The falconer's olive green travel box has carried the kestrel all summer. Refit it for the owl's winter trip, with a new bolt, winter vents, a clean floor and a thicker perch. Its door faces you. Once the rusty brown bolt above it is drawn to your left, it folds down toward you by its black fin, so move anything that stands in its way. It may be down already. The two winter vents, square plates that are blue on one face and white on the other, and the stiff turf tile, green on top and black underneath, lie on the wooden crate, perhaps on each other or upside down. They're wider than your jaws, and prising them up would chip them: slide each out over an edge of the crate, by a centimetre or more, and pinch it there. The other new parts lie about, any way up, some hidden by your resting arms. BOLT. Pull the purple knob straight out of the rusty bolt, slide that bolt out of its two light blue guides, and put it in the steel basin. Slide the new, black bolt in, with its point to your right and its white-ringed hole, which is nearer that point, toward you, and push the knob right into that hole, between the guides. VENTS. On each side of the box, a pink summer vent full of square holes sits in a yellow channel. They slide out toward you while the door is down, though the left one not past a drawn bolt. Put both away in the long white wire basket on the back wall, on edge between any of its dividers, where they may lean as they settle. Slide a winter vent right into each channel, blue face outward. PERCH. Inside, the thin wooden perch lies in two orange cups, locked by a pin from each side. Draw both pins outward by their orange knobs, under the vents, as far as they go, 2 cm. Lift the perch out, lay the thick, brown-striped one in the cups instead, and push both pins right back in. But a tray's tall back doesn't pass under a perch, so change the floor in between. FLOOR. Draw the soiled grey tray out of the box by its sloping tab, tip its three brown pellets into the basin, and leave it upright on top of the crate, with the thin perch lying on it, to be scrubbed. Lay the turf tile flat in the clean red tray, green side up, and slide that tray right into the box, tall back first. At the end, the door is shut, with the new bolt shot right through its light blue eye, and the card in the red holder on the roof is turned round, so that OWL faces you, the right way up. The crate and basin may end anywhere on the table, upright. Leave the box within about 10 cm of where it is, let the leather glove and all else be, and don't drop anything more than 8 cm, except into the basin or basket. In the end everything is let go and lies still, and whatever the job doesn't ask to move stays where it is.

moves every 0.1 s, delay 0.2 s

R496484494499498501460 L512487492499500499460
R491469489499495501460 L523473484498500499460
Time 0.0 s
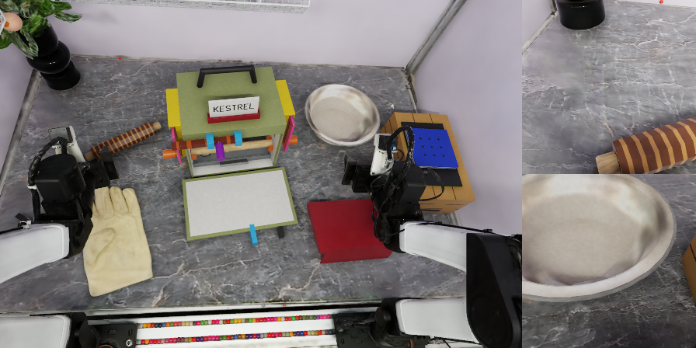C564 R580668345500543590600496502091 L411665339471542586595507529092

R487451483501494502468 L537462476499500499463
R484444481502494503488 L541461472499498499484
R483457478499494502494 L537475473497496499491
R483471476496495502500 L529486473495495500500
R485481476494496501500 L522490475495494500500
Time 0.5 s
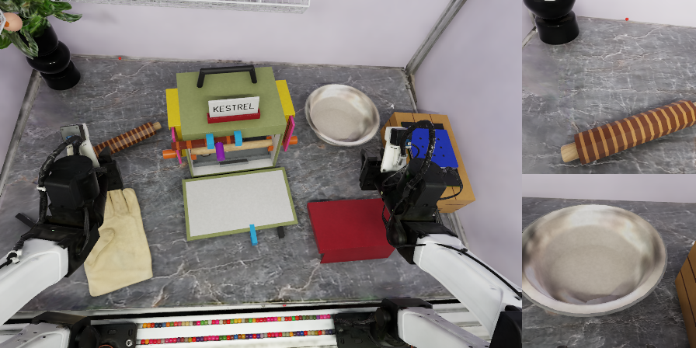C564 R577651340496537593600497505042 L426652334477540589597505523037

R484479477496496501500 L522487476497494501500
R484472478498495501500 L524481478500494501500
R484468479500496502500 L524480479501494500500
R486465480501496502500 L523480479502493500500
R485465479501496502500 L523480479502493500500
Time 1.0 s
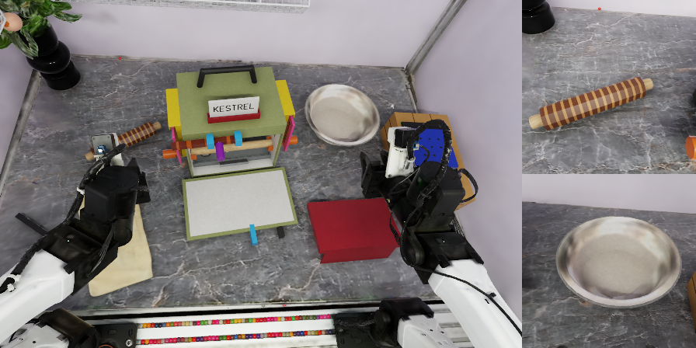C564 R571640331489538592599498513041 L442648325479544587598506520037

R487465480501496502500 L524481480502494501500
R492476486 L524483481502494501500
R497487492 L524486481501493502500
R500497497 L524486481502494502500
R500497498 L525485482502494502500
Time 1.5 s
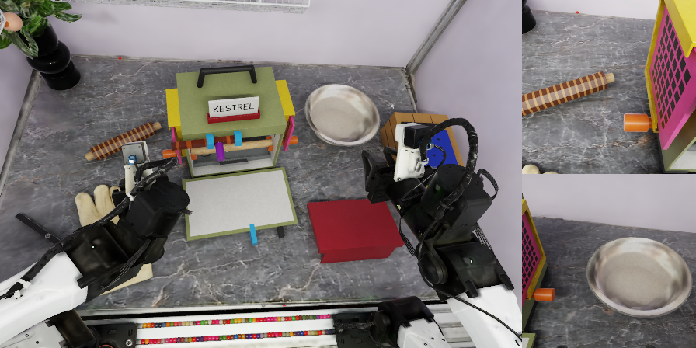C564 R566628325482535592598499519041 L458642318482543588598504518037

R500494500 L524486482502494502500
R500492500 L525485483502495502500
R500492501 L526486484502496501500
R500492501 L526487486502497502500
R500495500 L525488488502497502500
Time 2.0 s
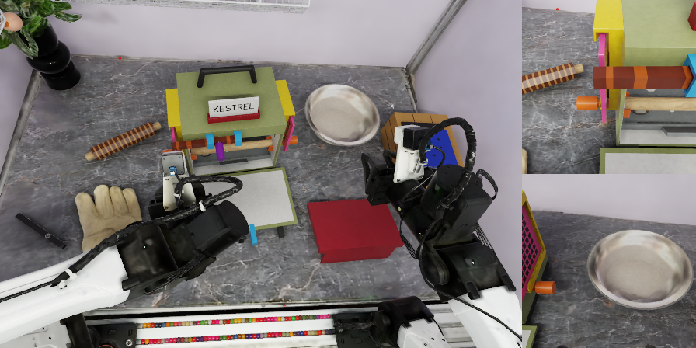C564 R566629324482538591598499519041 L473638312483544588598503518037

R500498500 L516490492502497503500
L512489497502497503500
L508489502503498503500
L510488504503499503500
L509490504503500504500
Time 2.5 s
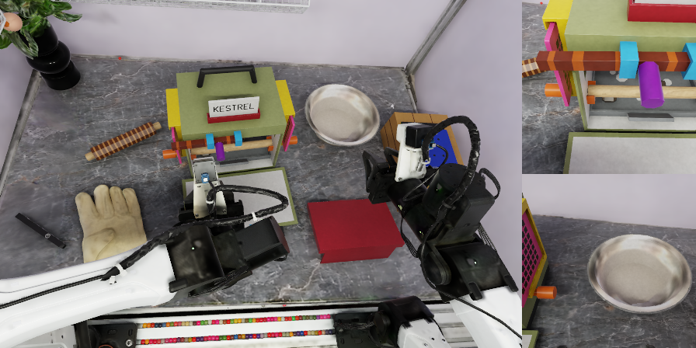C564 R566627324483536592598500519041 L486636308485545588599501517037

L509490503503500504500
L508491503503500504500
L507491502503500504500
L506491502502500504500
L506492502502500505500
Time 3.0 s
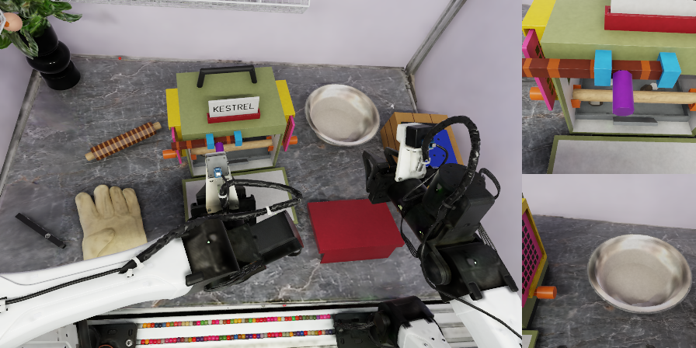C564 R566627324483536592598500519041 L492634310486545588599498517037

L505492502502500505500
L502494501502500505500
L499495500502500505500
L498495499502500505500
L498495499502500505500
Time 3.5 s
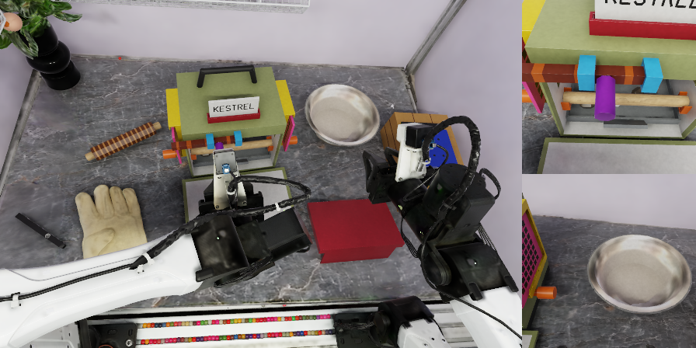C564 R566627324483536592598500519041 L494633311486545588599498517037

L498495499502500505500
L498495500502500505500
L498495500502500505500
L498496501502500504500
L498498500
hold
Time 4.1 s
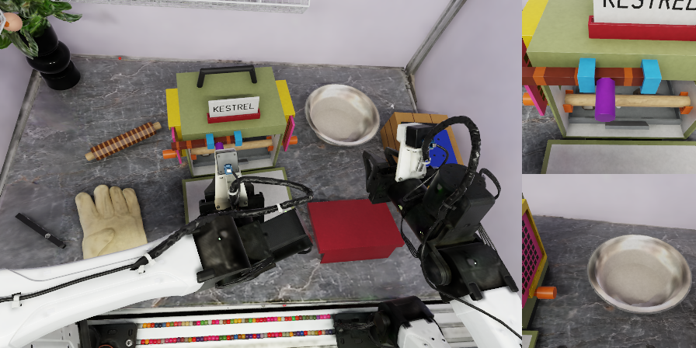C564 R566627324483536592598500519041 L494632311485544589599500516037

hold
hold
hold
R494500497501492499500 L500503508
R488500494502484499500 L500505515500501499500
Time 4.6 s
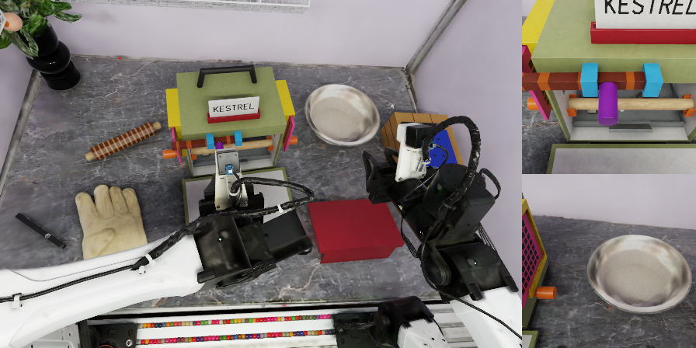C564 R566627324483536592598500519041 L494632311484543589599502516037

R482501490502476500500 L500507520
R476503488502471500500 L498510521500500497500
R471507486501468500500 L499509518499501496500
R468508485501466500500 L501510516499501495500
R468508484501466501500 L501509515499502495500
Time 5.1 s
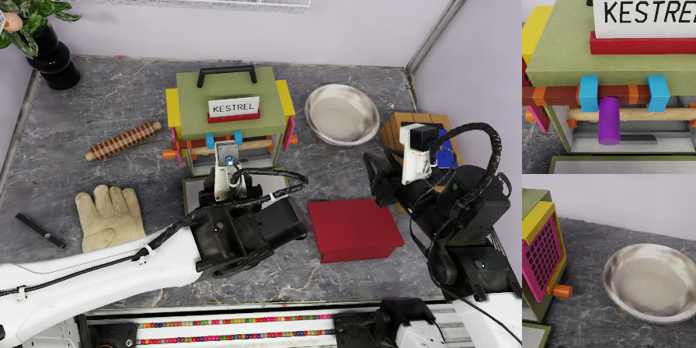C564 R565625323471533590595499531041 L493633315483541590598504517037

R469508483501466501500 L501509515499502495500
R471508483500467502500 L501509515498502496500
R473506483500468503500 L502507515498502495500
R475503483500469503500 L502507514498502495500
R476499483501471503500 L502508513498502496500
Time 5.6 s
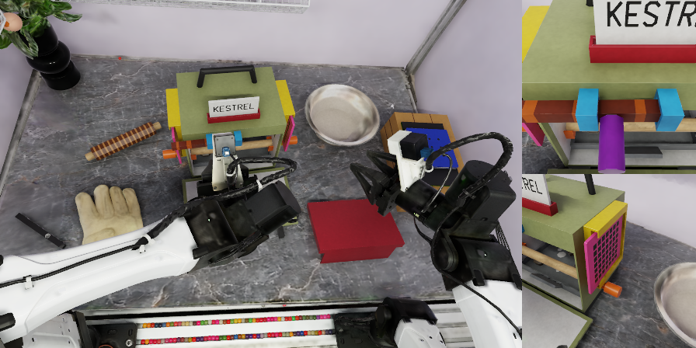C564 R557626319442530575579498562041 L492635321483541590598504517037

R481496485501477502500 L502509509498502497500
R487498487501485502500 L502509509498502497500
R492497489500491502500 L501510509498502497500
R495499492499494502500 L501510509498501497500
R496500493498496502500 L501510510498501497500
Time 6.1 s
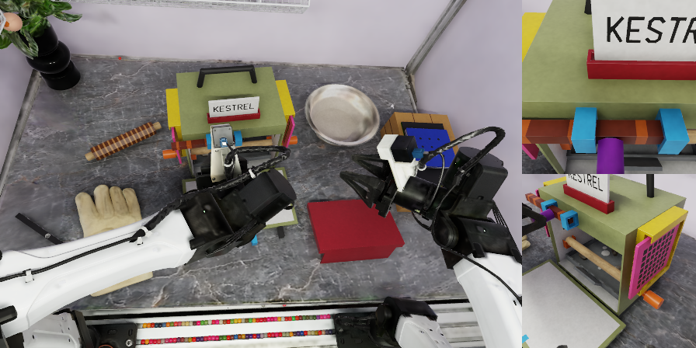C564 R551628316423529557559498581041 L491635325483541590598502517037

R497500494497496502500 L501509510498502497500
R498500496497497502500 L501507511498502497500
R499500498498498502500 L501507508498502497500
R499501499 L503507505498502497500
L504507503498502497500
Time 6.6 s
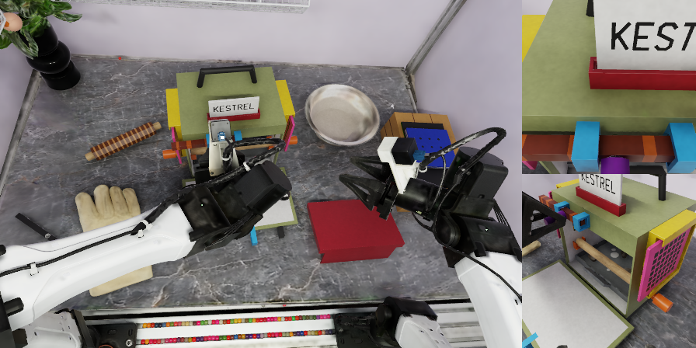C564 R550627315420528553555499584041 L490636328482541590598503518037

L503507503498502497500
L503507502498502496500
L503506502499501496500
L502505502499501497500
L502504501
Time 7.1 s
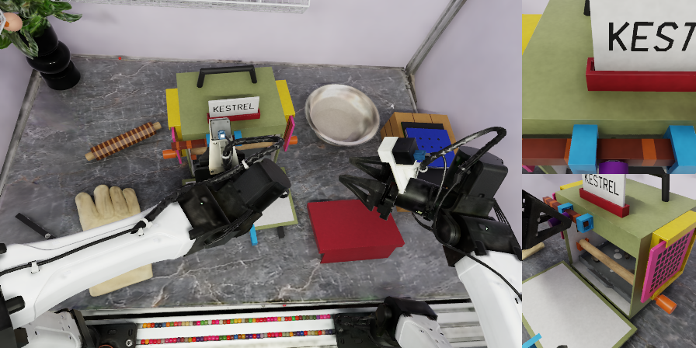C564 R550627314419528552554500584041 L490636329483542589598502517037

L501502501
hold
hold
hold
hold
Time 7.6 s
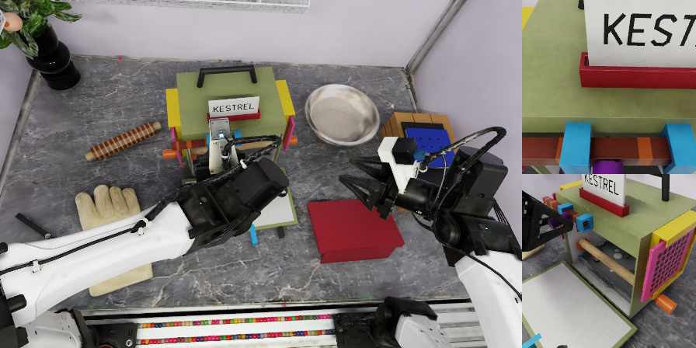C564 R550627314419528552554500584041 L491637329485543589599500516037

L499501500500500500464
L499501500500500500464
L499500500500500500485
L499500500500500500487
L499500500500500500487
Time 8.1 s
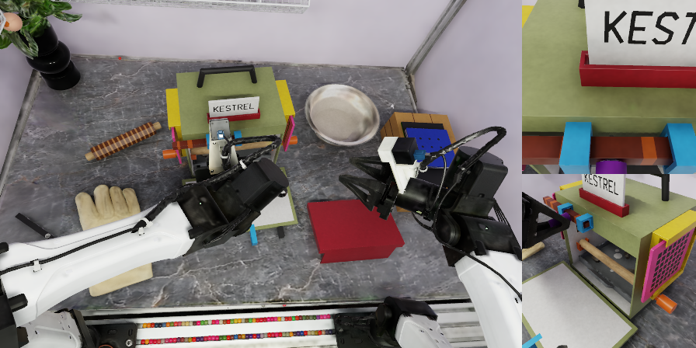C564 R550627314419528552554500584041 L491638329485543589599500516015

L499500500500500500487
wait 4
L499500494500499501490
L498500489
L498500489
L498500487
L500500486
L501500484
L501499484
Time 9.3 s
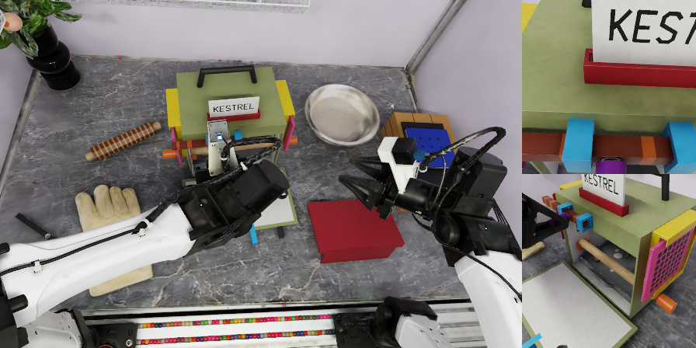C564 R550627314419528552554500584041 L491638328485542589598498518015

L502499485499502502490
L503498485
L502497489
L501494492
L500493495
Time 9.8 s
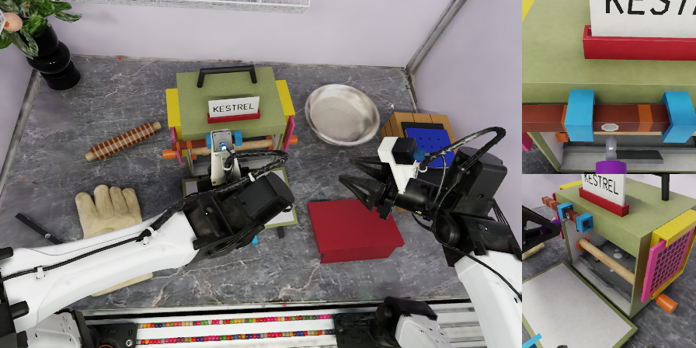C564 R550627314419528552554500584041 L491639324484543589599501517015

L501492495
L501492495
L501492495
L501491496
L500491498
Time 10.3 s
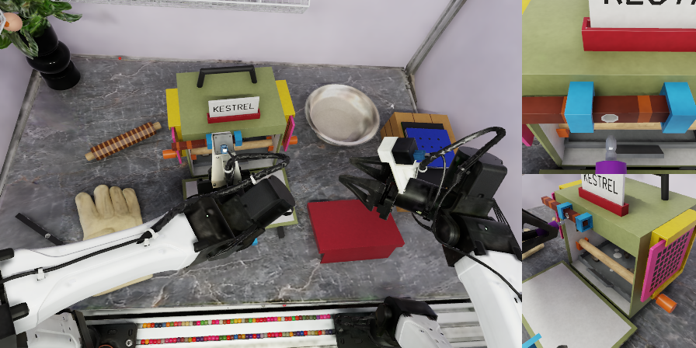C564 R550627314419528552554500584041 L492640323484543589599502516015

L500493500
L500495501
L501496501
L501496501
L501496501
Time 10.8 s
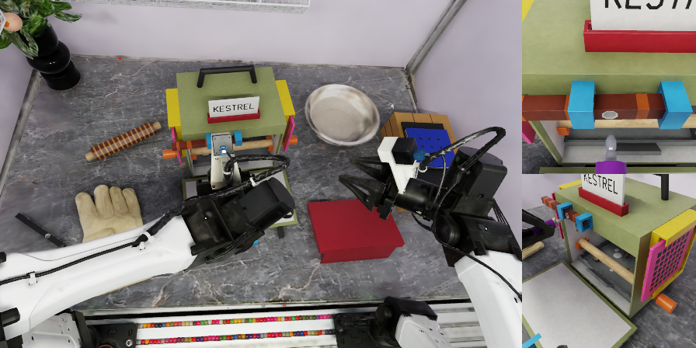C564 R550627314419528552554500584041 L492638322485543589599501516015

L501497501
L500498501
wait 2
L495494488500495504490
L489488475501491508490
L487488469501489510490
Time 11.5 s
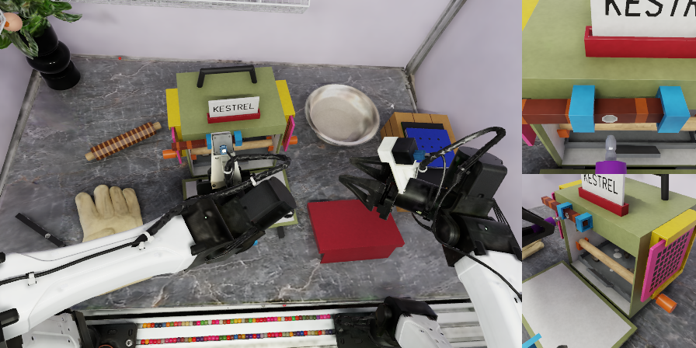C564 R550627314419528552554500584041 L492637322485543589599501517015

L471490479496488514490
L455491492492487516490
L457491513491492511490
L466493529493499505490
L478496536493505500490
